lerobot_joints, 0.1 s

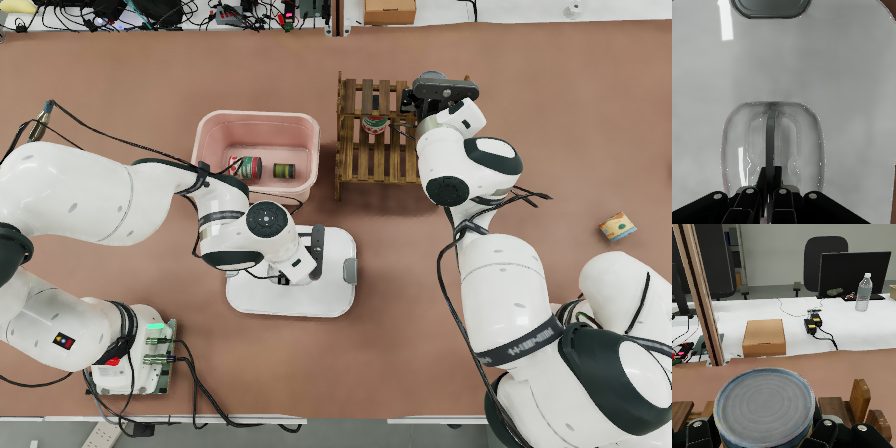R joints -48 -59 86 -147 -16 187 83, 520 -200 301, 92 -7 -39, -7 -100 0, 67. L joints -26 9 -39 -151 17 157 13, 162 136 64, 1 1 -100, -100 6 0, 8. Camera -78 6 1063, 33 1 -94, 0 -100 -1
{"right_j1.pos": -48.4, "right_j2.pos": -59.2, "right_j3.pos": 85.8, "right_j4.pos": -146.7, "right_j5.pos": -15.5, "right_j6.pos": 187.1, "right_j7.pos": 82.8, "right_grip.pos": 74, "left_j1.pos": -26.3, "left_j2.pos": 8.9, "left_j3.pos": -39.0, "left_j4.pos": -151.4, "left_j5.pos": 17.2, "left_j6.pos": 156.8, "left_j7.pos": 12.7, "left_grip.pos": 9}

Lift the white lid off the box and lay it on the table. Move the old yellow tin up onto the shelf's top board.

{"right_j1.pos": -49.1, "right_j2.pos": -61.1, "right_j3.pos": 87.1, "right_j4.pos": -146.4, "right_j5.pos": -14.8, "right_j6.pos": 187.5, "right_j7.pos": 84.0, "right_grip.pos": 30, "left_j1.pos": -28.3, "left_j2.pos": 12.4, "left_j3.pos": -35.3, "left_j4.pos": -151.1, "left_j5.pos": 23.8, "left_j6.pos": 159.3, "left_j7.pos": 8.7, "left_grip.pos": 0}
